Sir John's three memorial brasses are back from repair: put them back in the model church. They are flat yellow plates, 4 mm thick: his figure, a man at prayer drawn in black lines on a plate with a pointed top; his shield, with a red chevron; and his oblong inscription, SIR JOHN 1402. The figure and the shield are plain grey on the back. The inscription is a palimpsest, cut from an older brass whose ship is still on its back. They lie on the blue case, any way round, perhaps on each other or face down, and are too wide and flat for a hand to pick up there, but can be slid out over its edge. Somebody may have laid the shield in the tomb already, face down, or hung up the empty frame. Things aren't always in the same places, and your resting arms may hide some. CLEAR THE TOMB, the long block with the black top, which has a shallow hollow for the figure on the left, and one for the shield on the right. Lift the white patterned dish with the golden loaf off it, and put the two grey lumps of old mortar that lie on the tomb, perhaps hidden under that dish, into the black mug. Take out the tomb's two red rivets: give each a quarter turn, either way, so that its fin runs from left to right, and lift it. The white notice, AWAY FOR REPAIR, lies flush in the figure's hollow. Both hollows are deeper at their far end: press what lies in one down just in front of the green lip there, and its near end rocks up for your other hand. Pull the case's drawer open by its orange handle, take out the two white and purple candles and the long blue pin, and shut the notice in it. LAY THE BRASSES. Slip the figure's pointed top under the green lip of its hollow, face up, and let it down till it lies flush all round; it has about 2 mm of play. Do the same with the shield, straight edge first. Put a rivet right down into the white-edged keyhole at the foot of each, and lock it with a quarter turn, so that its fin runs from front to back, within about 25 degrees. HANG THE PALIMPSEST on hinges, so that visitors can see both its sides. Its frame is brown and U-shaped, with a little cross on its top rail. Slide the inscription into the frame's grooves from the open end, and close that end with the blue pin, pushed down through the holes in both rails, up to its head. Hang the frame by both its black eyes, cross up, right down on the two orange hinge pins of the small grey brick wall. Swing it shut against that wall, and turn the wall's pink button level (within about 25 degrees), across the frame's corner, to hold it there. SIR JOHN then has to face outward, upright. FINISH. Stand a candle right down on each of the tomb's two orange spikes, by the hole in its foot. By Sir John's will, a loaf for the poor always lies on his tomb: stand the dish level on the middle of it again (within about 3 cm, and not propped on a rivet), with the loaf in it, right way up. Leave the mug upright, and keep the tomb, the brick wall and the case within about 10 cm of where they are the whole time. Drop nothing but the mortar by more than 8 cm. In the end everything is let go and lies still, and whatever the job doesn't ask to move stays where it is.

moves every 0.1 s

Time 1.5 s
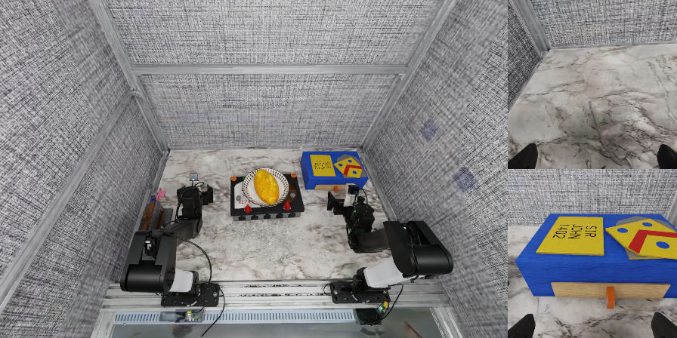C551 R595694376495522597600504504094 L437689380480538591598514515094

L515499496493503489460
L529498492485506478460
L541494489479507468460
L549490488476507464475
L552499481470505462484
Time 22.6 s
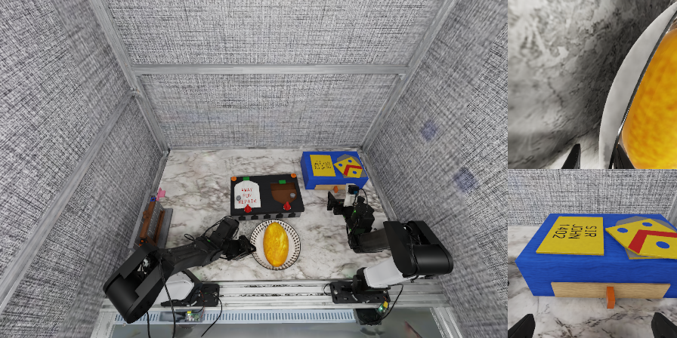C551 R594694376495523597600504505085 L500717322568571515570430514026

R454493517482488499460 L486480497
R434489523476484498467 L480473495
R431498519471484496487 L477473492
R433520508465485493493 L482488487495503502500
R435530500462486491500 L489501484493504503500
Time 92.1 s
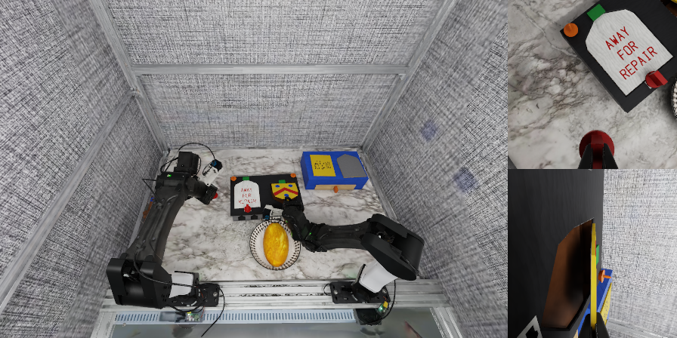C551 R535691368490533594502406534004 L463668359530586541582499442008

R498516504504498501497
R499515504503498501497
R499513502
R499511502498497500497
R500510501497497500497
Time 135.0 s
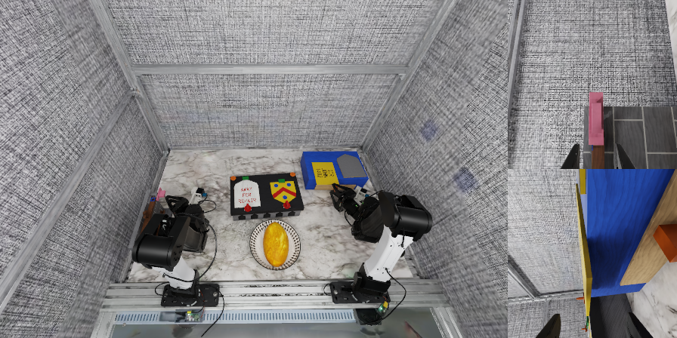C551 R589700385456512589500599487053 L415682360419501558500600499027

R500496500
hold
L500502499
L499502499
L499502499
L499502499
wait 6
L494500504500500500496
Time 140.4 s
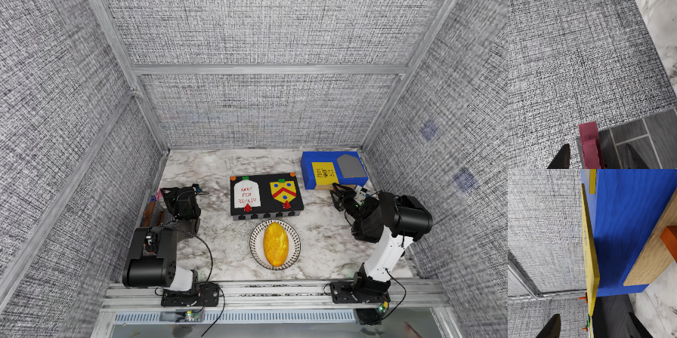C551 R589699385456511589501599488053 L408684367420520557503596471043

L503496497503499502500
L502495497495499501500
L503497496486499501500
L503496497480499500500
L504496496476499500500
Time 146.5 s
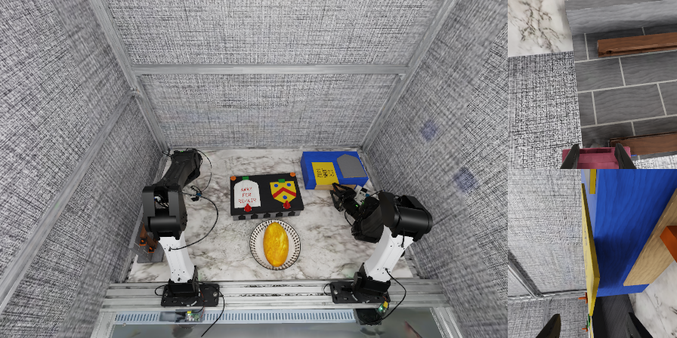C551 R589699385456511589501599488053 L407686362425564486507486401028

L499497506520500502500
L499497507522500502500
L499496507522500502500
L499496507522500502500
L498495506522500502500
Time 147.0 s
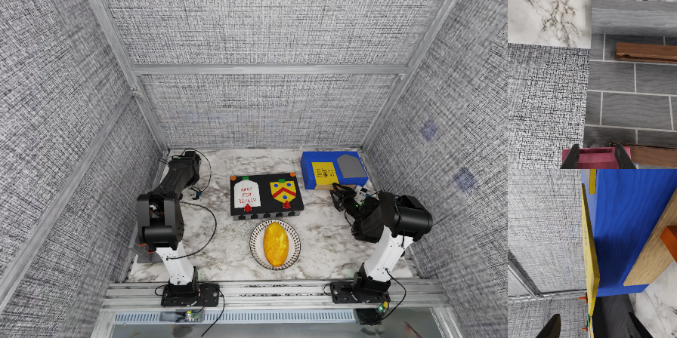C551 R589699385456511589501599488053 L407686363424565499507506400028

L498495506522500502500
L498495507522500502500
L498494507522500503500
L498494507522500503500
L498493506523500503500
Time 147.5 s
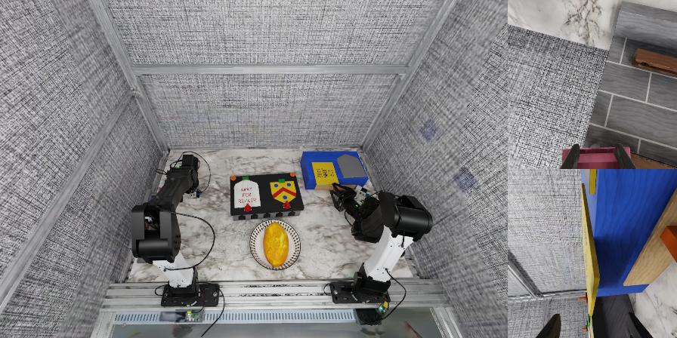C551 R589699385456511589501599488053 L408686364424563512507527404028

L498493506523499503500
L498492506523499503500
L497492507523499503500
L497492506524499503500
L497492506524498503500
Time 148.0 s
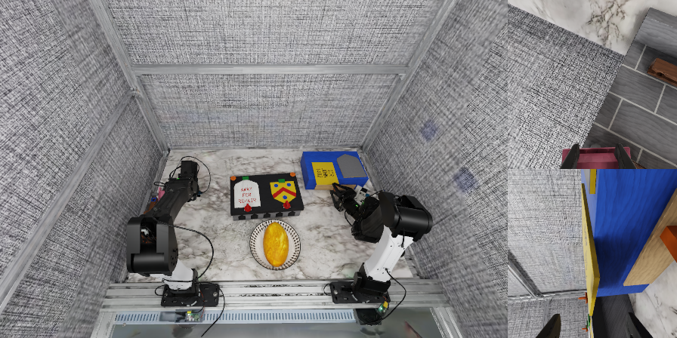C551 R589699385456511589501599488053 L408686364423559525505545411028

L497491506524498503500
L496491506525498503500
L496491506526498503500
L496490505526498503500
L496490505525498503500
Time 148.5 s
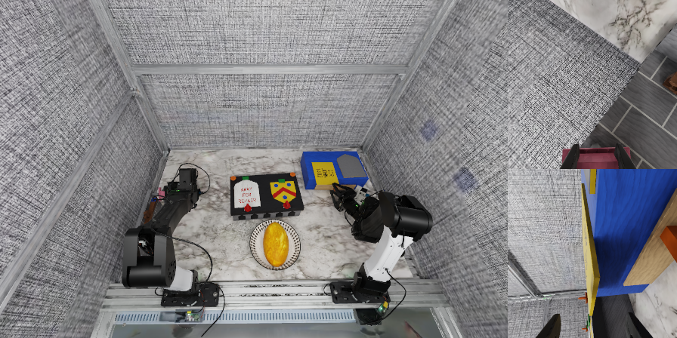C551 R589699385456511589501599488053 L408686365423552537505562422028

L496489505525498503500
L496489504525498503500
L496489504526497503500
L496489503526497503500
L496487503527497503500
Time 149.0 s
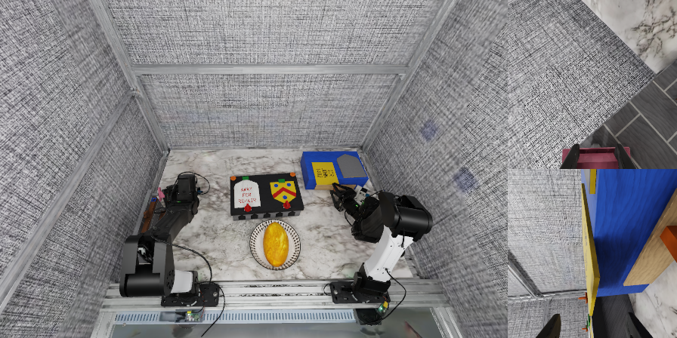C551 R589699385456511589501599488053 L408685366422543546504577436028

L496485503527497503500
L496489501526497503500
L496492499525497503500
L496484501528497503500
L496476502530498503500
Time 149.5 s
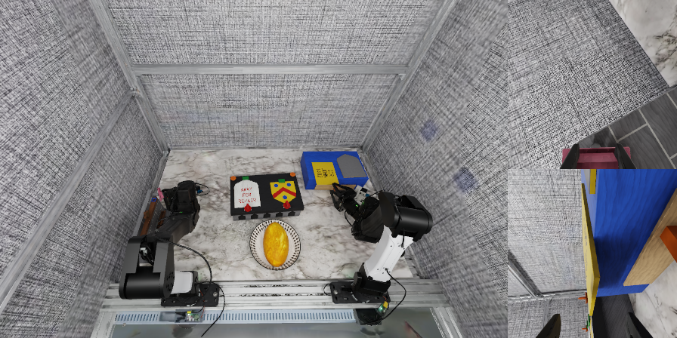C551 R589699385456511589501599488053 L408684366422531554503588453028

L496481502525497502500
L496485502521497502500
L495488501518497502500
L496491501516497502500
L496494500514498502500
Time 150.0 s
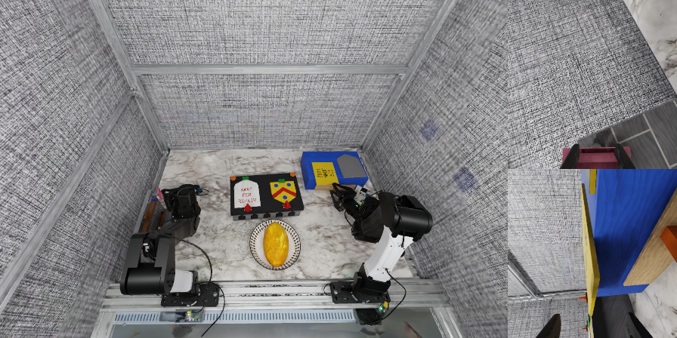C551 R589699385456511589501599488053 L408684367421525555502592461028

L497497500513498501500
L498499499511499501500
L498498499510499501500
L498499499509500501500
L498499499508500501500
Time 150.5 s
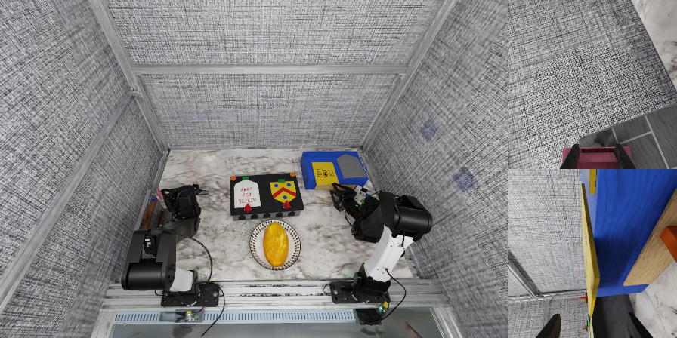C551 R589699385456511589501599488053 L408684367420522556502594466028

L498499499508500501500
L498499499507500501500
L498499499507500501500
L499498499506500501500
L499498499504500500500
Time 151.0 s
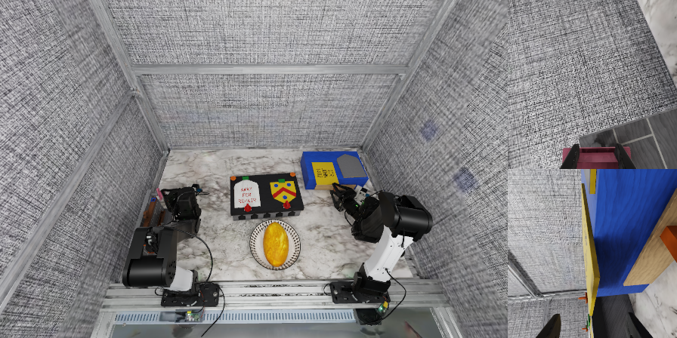C551 R589699385456511589501599488053 L408684367420519556502595470028

L499499499
L499499499
L499499499
L499499499
L499499499
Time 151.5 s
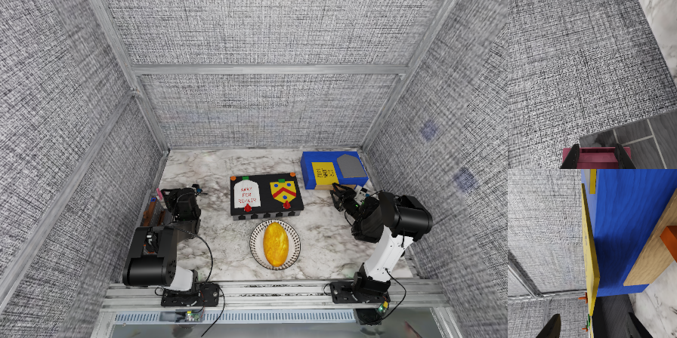C551 R589699385456511589501599488053 L408684367420518557501596471028

L499499499
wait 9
L499499499500500500516
L499499499500500500516
L501499501501501500511
L505496505
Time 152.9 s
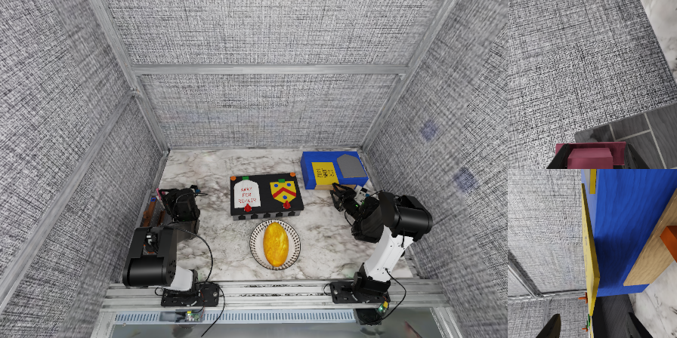C551 R589699385456511589501599488053 L406684365419519555502595470043

L505496505
L505496504
L504496504
L504496504
L503497504
L502498503
L502499503
L502499503
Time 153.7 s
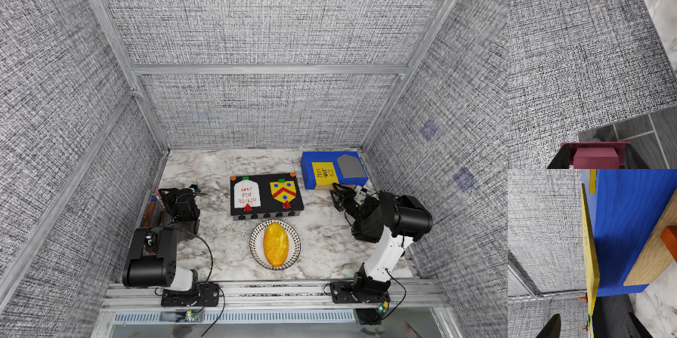C551 R589699385456511589501599488053 L406683366419518556502596472043

L502500502
L502501502
hold
hold
hold
